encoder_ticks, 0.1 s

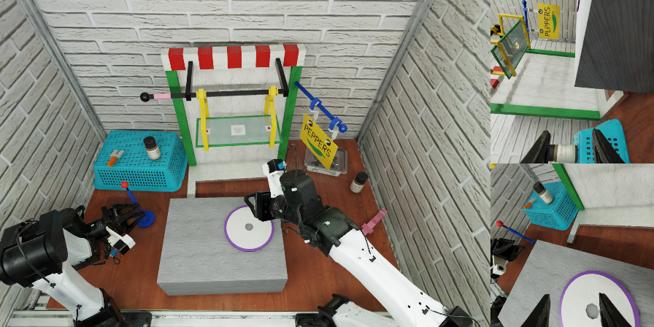R joints 34 61 57 -29 -9 25, 270 -88 271, 58 60 -55, 41 -80 -44, 46. L joints 29 101 20 71 88 94, 295 273 145, 51 -86 0, -10 -5 -99, 39. Camera -115 -57 903, 62 0 -78, 0 -100 1
2440,2745,2696,1714,1942,2333,46,2374,3199,2272,2858,3052,3117,39

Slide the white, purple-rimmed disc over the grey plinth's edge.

2407,2768,2752,1588,1866,2151,47,2351,3231,2274,2941,3035,3143,40
